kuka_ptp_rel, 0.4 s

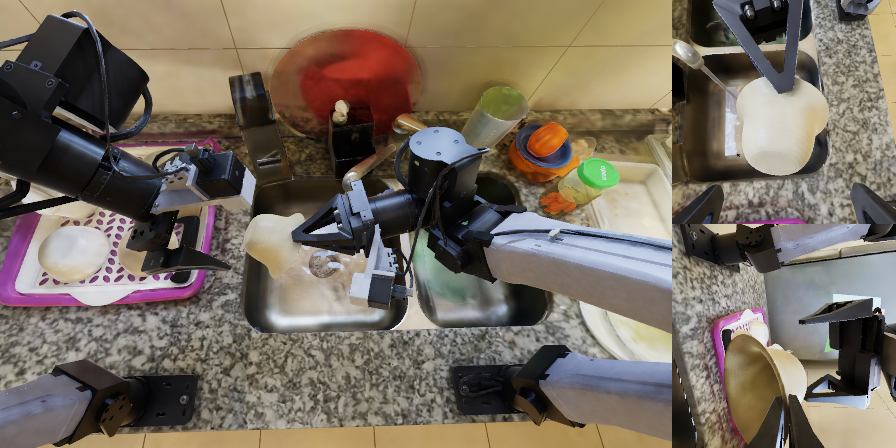R joints 35 87 40 31 -65 -100, 198 24 352, -19 97 -11, 8 13 99, 5. L joints -25 78 77 -74 35 65, 201 116 371, -6 -59 -80, -100 7 3, 91. Camera 51 -11 710, 42 -2 -91, -3 -100 1

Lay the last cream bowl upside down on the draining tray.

R: PTP_REL {A1 -0.01, A2 -0.12, A3 0.47, A4 -1.43, A5 -0.08, A6 -1.18}
R: GRIP(0.0)
L: PTP_REL {A1 -0.08, A2 0.10, A3 0.02, A4 0.14, A5 -0.05, A6 -0.09}
L: GRIP(92.0)
